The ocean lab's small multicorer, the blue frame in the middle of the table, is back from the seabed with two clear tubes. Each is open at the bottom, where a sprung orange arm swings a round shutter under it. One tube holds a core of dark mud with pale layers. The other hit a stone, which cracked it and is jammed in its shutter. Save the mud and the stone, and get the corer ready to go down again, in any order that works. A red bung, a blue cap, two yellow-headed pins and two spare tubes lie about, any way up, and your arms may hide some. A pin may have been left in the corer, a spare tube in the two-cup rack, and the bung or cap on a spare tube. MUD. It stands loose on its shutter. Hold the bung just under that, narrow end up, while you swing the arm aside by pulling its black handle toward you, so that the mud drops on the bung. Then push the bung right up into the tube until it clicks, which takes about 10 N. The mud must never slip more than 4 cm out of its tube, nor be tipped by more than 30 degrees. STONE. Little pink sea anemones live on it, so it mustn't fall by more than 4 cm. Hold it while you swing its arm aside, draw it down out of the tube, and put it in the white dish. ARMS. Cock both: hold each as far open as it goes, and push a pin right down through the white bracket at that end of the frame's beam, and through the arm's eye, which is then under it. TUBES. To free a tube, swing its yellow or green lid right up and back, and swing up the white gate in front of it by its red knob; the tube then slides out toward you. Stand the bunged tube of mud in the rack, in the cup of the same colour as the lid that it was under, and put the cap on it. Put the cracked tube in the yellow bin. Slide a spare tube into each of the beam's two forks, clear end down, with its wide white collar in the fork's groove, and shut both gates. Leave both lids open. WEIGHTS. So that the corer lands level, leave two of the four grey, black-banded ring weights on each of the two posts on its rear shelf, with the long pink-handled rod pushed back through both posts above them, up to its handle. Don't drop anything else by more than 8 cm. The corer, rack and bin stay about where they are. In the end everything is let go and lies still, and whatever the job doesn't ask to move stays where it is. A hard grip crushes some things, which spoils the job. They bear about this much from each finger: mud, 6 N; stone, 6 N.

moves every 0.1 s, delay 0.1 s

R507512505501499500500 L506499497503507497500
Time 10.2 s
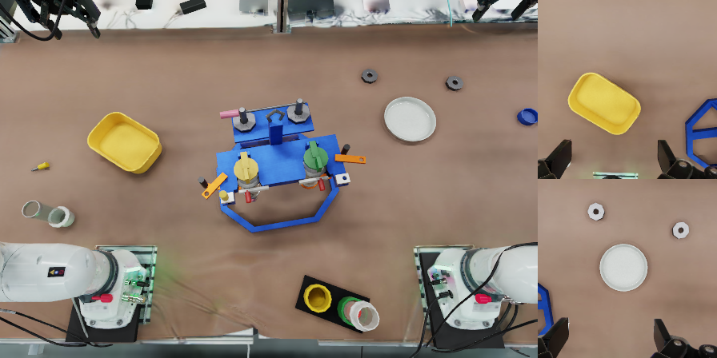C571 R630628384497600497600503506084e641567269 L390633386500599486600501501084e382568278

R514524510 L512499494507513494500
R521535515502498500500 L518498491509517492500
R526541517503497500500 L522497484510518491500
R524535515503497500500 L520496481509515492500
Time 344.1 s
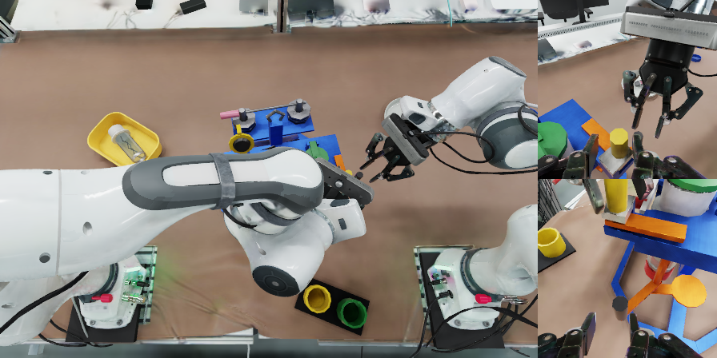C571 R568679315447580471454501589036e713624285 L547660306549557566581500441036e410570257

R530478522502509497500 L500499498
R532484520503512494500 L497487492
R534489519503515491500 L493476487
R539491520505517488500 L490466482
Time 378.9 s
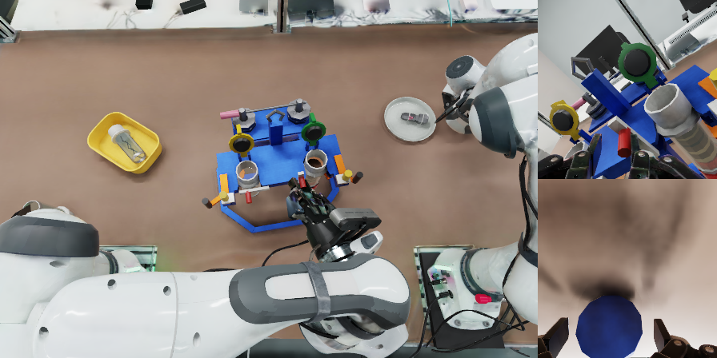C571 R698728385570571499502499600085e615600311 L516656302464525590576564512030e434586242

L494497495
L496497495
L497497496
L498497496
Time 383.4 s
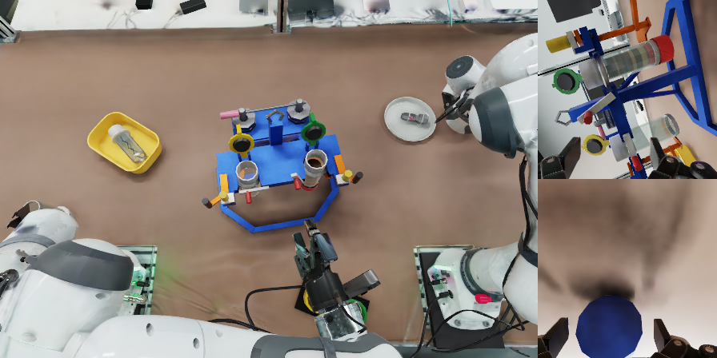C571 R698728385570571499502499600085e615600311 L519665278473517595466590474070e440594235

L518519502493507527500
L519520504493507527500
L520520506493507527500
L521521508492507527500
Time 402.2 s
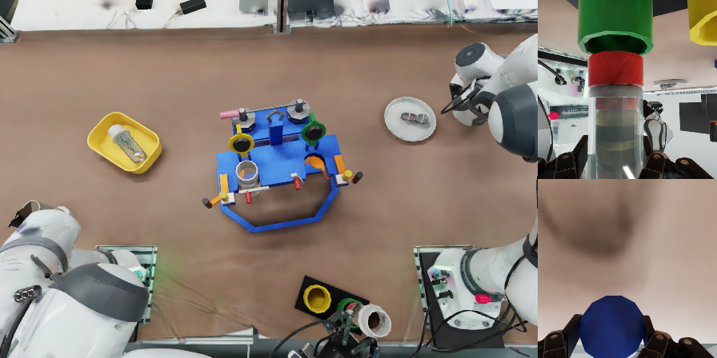C571 R698717385570571498502500600063e617592306 L560694228571521568431499572052e441598228

L498507499
L499505499
L500502500
hold
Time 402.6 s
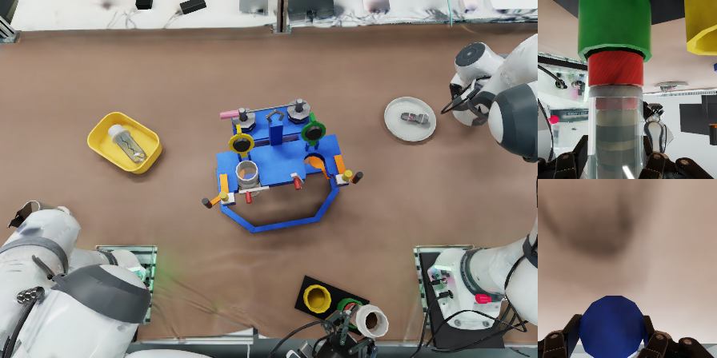C571 R698717385570571498502500600063e617592306 L560696227571522567431499573052e441598228

hold
hold
L501498501
L502496502
L502496501
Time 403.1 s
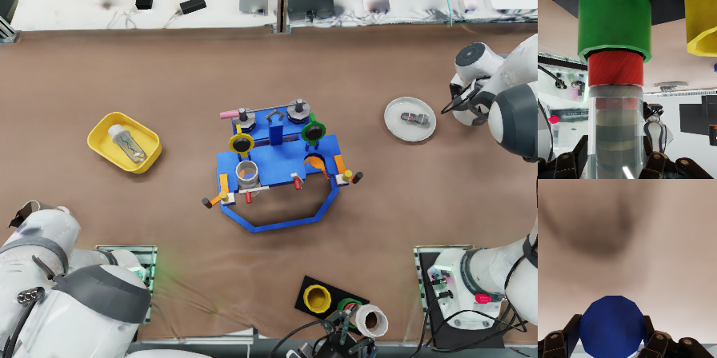C571 R698717385570571498502500600063e617592306 L560696227571521567431499573052e441598228

L502496501
L501497500
L501497500
L501497500
L501497500
L501497500
L501497500
L501497500
L501497500
L501497500
L500498500
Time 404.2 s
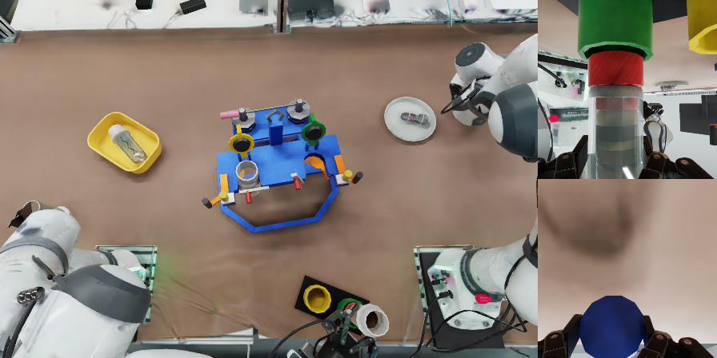C571 R698717385570571498502500600063e617592306 L560696228571521567431499573052e441598228

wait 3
L499503500
L498506500
L498512499
L498516499
L498522499
L498525499
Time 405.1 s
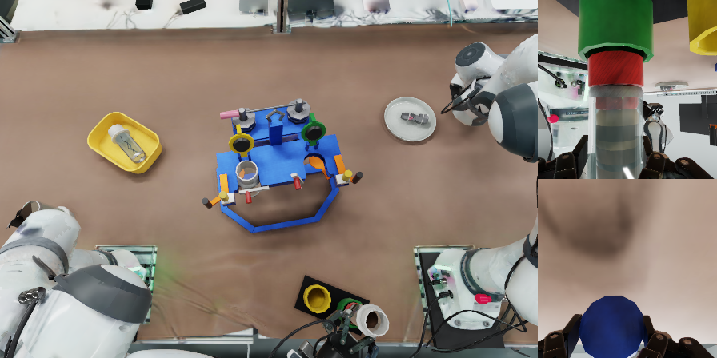C571 R698717385570571498502500600063e617592306 L560697228571521567431499572052e441599228

L500527499
L501529500
L502527500
L502524500
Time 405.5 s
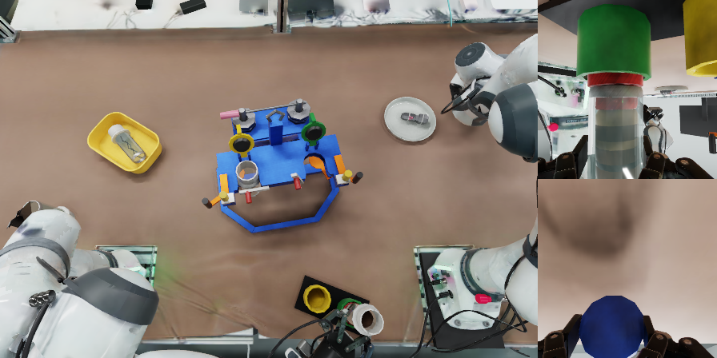C571 R698717385570571498502500600063e617592306 L559703227571522567431499573052e443602227

L502521500
L502516499
L502514499
L502514499
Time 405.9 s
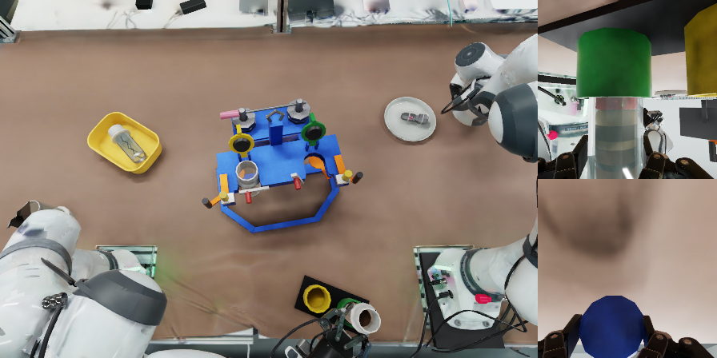C571 R698717385570571498502500600063e617592306 L559707227571522567431499573052e445605226

L502514500
L502515500
L502513499
L502511499
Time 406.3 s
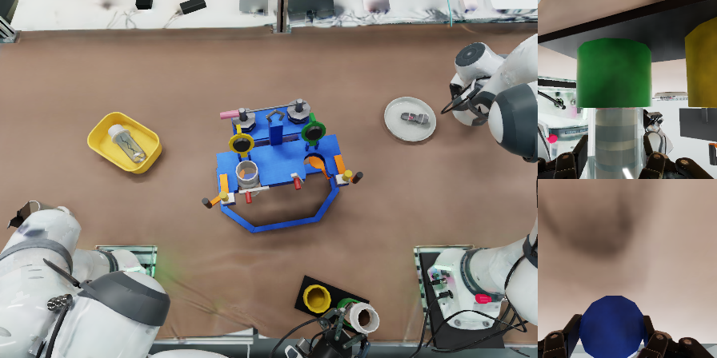C571 R698717385570571498502500600063e617592306 L559709227571522567431499572052e445606226

L502508499
L502507500
L502506500
L502506500
L502506499
L502506499
L502505499
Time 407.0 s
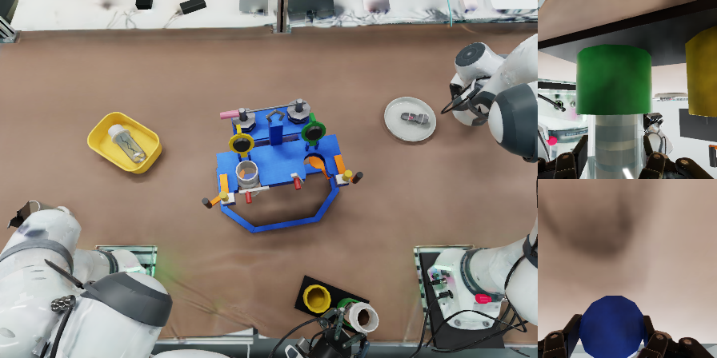C571 R698717385570571498502500600063e617592306 L559710227571522568431499572052e446607226

L502504499
L502504500
L501504500
L501504500
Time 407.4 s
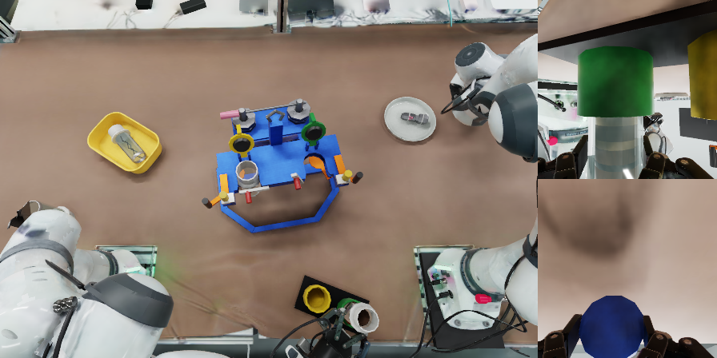C571 R698717385570571498502500600063e617592306 L560710227571521568431499572052e446607225

L500504500
L500503500
L500503500
L500503500
L500503500
L500503500
L500503500
L500503500
L500503500
R490496490497496501490 L500503500500500500524
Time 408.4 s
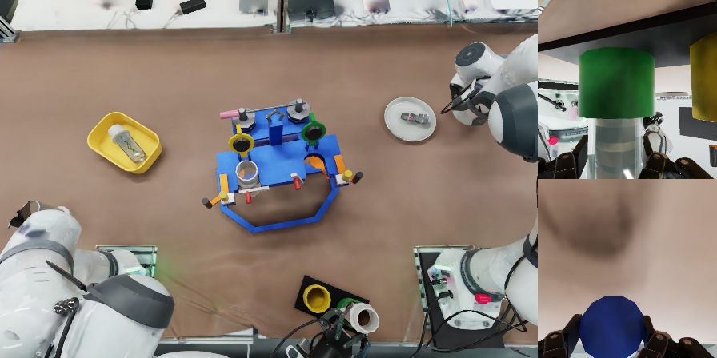C571 R698717385570571498502500600063e617592305 L560710227571521568431499572052e446608225

R479491481494493502490 L500503500500500500524
R479492480494493502490 L500503500500500500524
R472488471492493503490 L500503500500500500517
R469485464490491504490 L499501500499500500505
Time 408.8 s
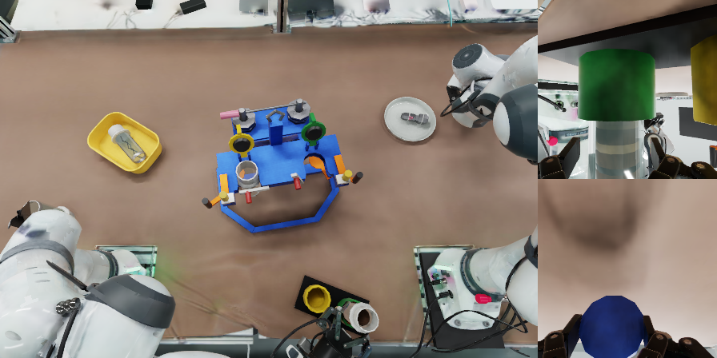C571 R694715383570571500496504600063e617589302 L560711227571520568431499572076e446608225

R471485463490492504490
R468485460490491505490 L499498500
R467485458489490505490 L499498500
R465485456488490505490 L499498500
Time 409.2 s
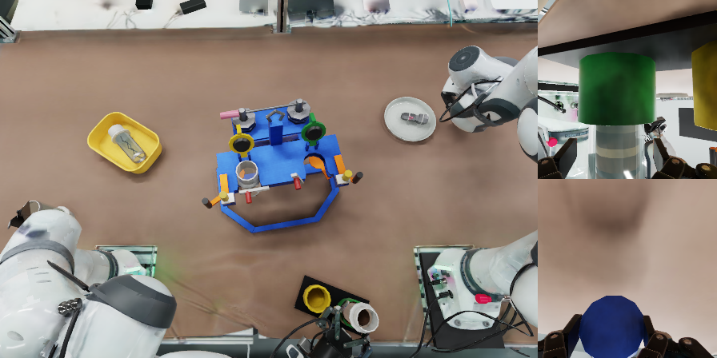C571 R685711376569573500486513598063e619581293 L560712227571520568431500572076e446609225

R464485454487490506490 L499499500
R463486454487490507490 L499499500
R463486454487490507490 L498499500
R472490463490492506490 L498499500
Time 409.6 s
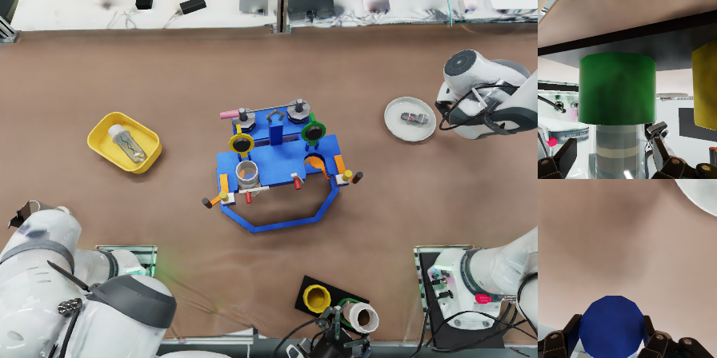C571 R675706365566575498476524594063e626574283 L560712227571520568431500572076e446609225

R472491463490492506490 L492495493
R471491461490492507490 L486491487
R468490458488491507490 L479487481
R473493465490493506490 L479487484
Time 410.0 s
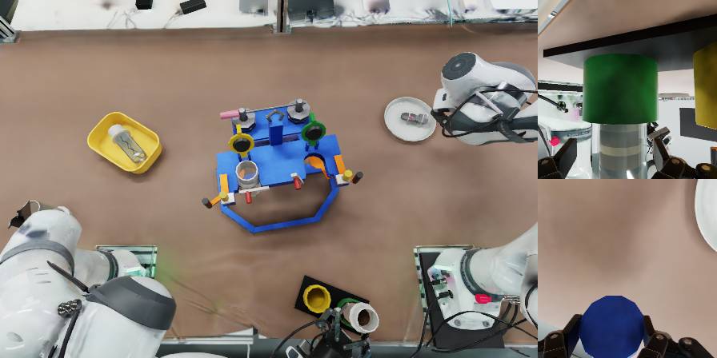C571 R667703357564577496468532589063e636569275 L560711224572520567432500573076e446608224

R471493464490493507490 L473485485
R470492463489492506490 L468484488500497502500
R467491459488491506490 L464483488499497502500
R472494466490493506490 L468485492499497502500
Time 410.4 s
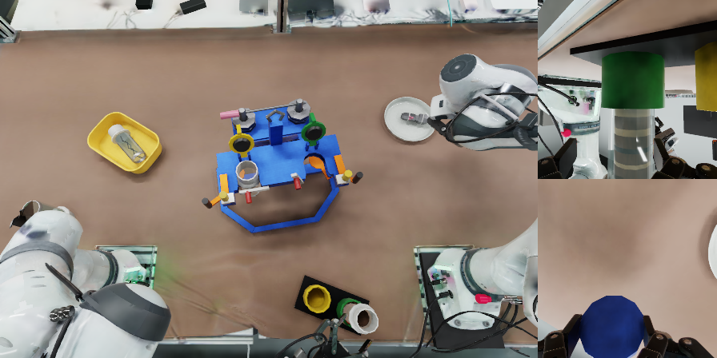C571 R660699349561579493461538583063e646567268 L556708218573519566433501574076e444606222

R470494464490493507490 L464484492499498502500
R469494461488493507490 L461484493499498503500
R465492455486492507490e531502483 L456483493499499503500
R469495461488495507490 L461485496499499503500
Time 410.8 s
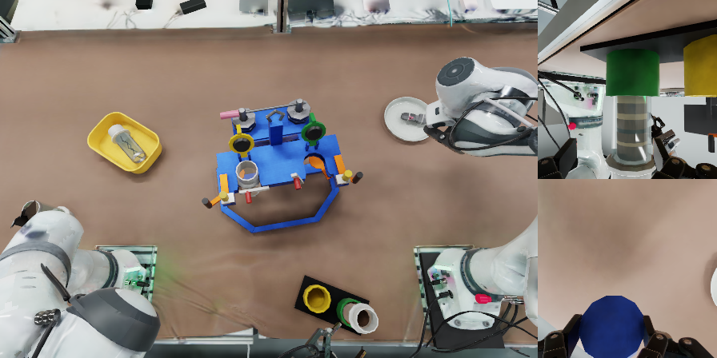C571 R653696341559580491453544576063e654567264 L550705213574519565434500575076e440602221

R467495459488495507490 L457482496498500503500
R467495457487495508490 L454481497498500503500
R464494452485494508490 L449479496497501503500
R469496459487496507490 L455482499498501503500
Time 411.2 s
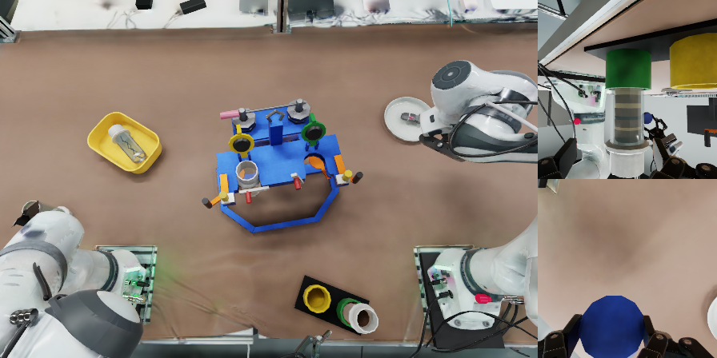C571 R645693333557581488446548569063e659567260 L543701209576521562436501577076e436597221

R468496457487495508490 L452480498498501503500
R467496455486495508490 L449480497498502504500
R464495450485494508490 L445479495497502504500
R470496457487496507490 L453482498498502504500
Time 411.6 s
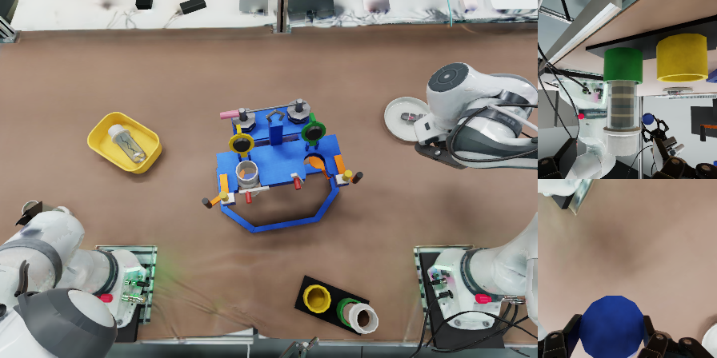C571 R637691325554583483440551561063e663568258 L533697206578522559440501580076e430590222

R469495456487496507490 L451480497498502504500
R468495454486495508490 L449480498497502504500
R465494450485494509490 L445480496497503504500
R471495457487495507490 L453483498497502504500
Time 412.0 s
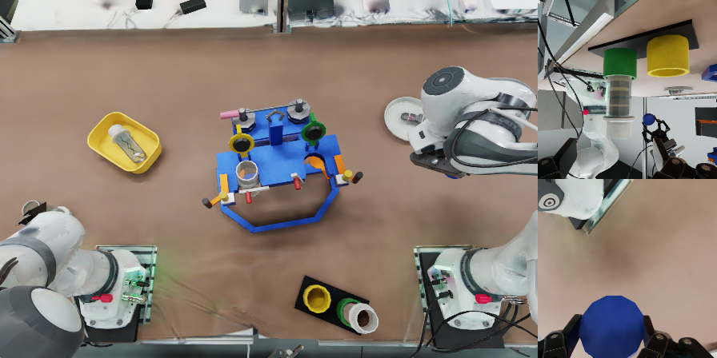C571 R629689316550584479434553552063e666569258 L523692202580524555443502582076e422583224

R470495456487496507490 L451481498497503504500
R469494453486495508490e516506507 L449480498497503504500
R466493449485495509490e515507509 L445479498497503505500
R472495456487496507490 L453482500498502504500
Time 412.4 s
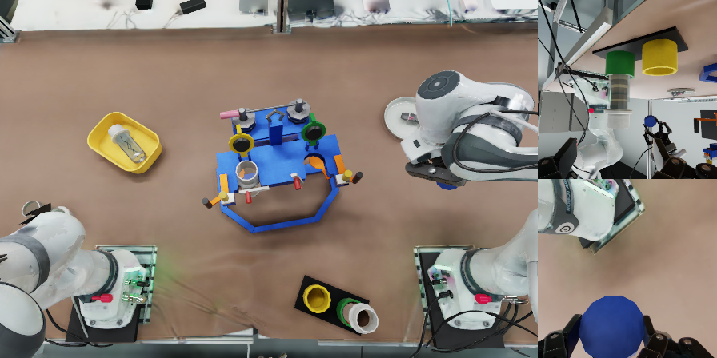C571 R621686307547584474428554544063e669570258 L512688199582527551446503584076e414577226

R472495455487496507490 L451480500498502504500
R471494452486495508490 L450480500498502504500
R467493448484494509490 L446480499498503505500
R473494456487496507490 L454482501499503504500
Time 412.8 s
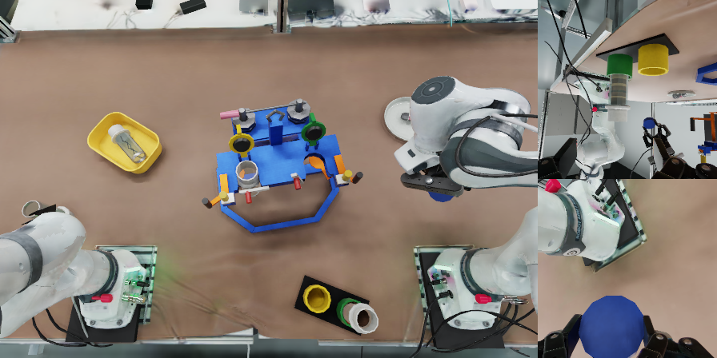C571 R613684298543584469422553535063e671571260 L501683196583530547449504586076e405573229

R473494455487496507490 L453480502500503504500
R472493453486496507490 L451479503501503505500
R468492448485495508490 L447479502500503506500
R475493455487496507490e506505514 L456481503501502505500
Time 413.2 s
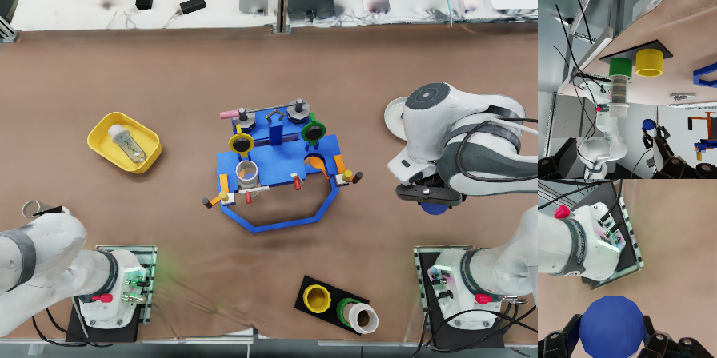C571 R606683289540584463418550526063e672571262 L490679193584533544452505588076e395569233

R474493455487495507490e506505515 L454480503501503504500
R473492452486495508490 L452480504501502504500
R469491448484495509490 L448480503500503505500
R475493456487497507490 L457483505500502504500
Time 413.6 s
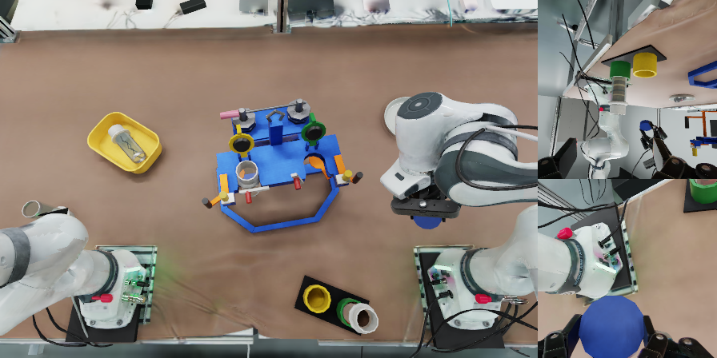C571 R598681280537583459413547516063e672572264 L479675190584535541454505589076e386566238

R474494456487497508490 L456481505500503504508
R471494455486497509490 L454481507501502505508
R467493450485496510490 L449481506501502505508
R474494458488497508490 L458483506501502504500
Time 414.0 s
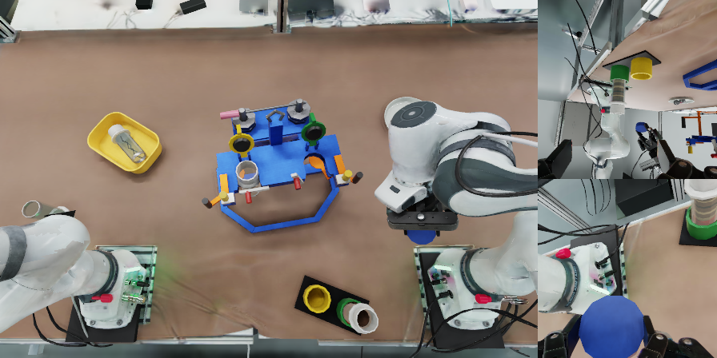C571 R591679270534582454409542508063e671572267 L467670188584538539456505590084e376565244

R473494457488497508490 L457482507501502504500
R472494454487497509490 L455483509501502504500
R468493450486496510490 L451482509501502504500
R475495458488497508490 L459484510502501503500
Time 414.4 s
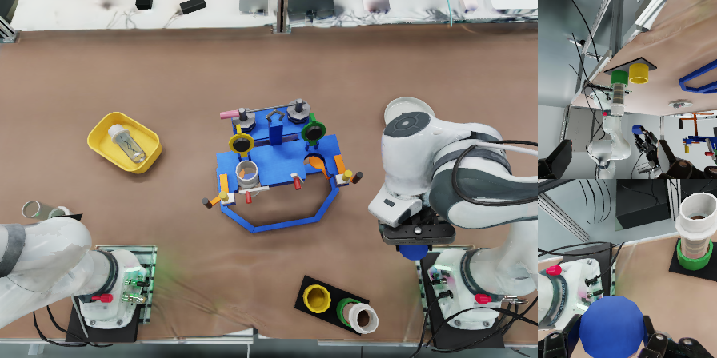C571 R584677261530581449406534500063e670572270 L456667186584542536459505591084e369565250

R475495457488497507490e491502517 L458482512502501503500
R474495456488497508490e489502517 L456482513502500503500
R470495451486497509490 L452482513502500504500
R476495459488498507490 L460484513502500503500
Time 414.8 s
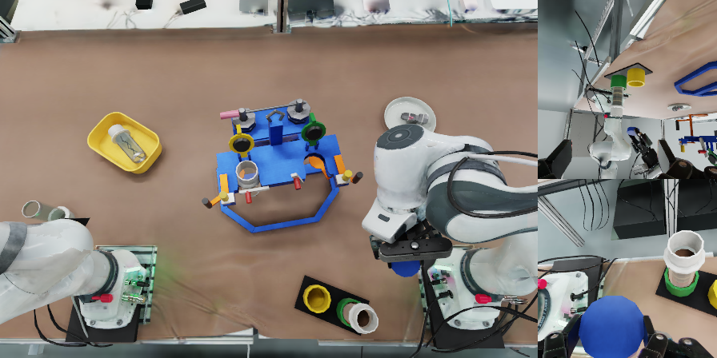C571 R577676251526579445404526492063e668572273 L444662185583544535459505591084e363566257

R478496461489498506490 L459484513502500503500
R478496462489498506490 L457485514502500503500
R475497459488498507490 L452485514502500504500
R479498466490498505490 L460487513502500504500
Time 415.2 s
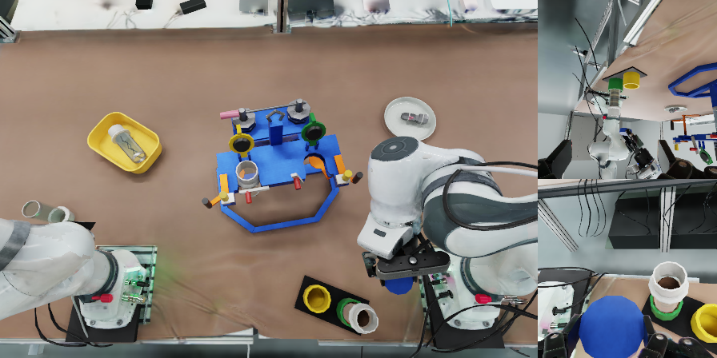C571 R571674243522577441403518486063e666572275 L433659186582546534460504592084e360568264

R481500468491498504490 L459485512502499504500
R481501470492499504490 L457485513502499505500e476512526
R479502469492499504490 L451485513502498505500e475513525
R482503474493499502490 L460487511502499504500
